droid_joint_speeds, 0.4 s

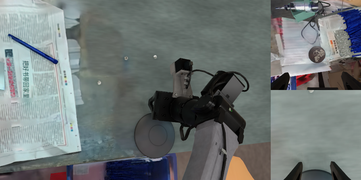R joints -32 140 121 -60 -8 -35, 452 -505 27, 23 3 -97, 6 -100 -2, 53. L joints 13 77 99 -85 6 11, 276 295 309, 45 0 -90, 0 -100 0, 92. Camera 333 -144 715, 19 -38 -91, 10 -91 40

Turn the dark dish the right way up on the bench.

[0.00, -0.01, -0.02, 0.02, 0.00, 0.00, 0.43, 0.00, 0.00, 0.00, 0.00, 0.00, 0.00, 0.00]
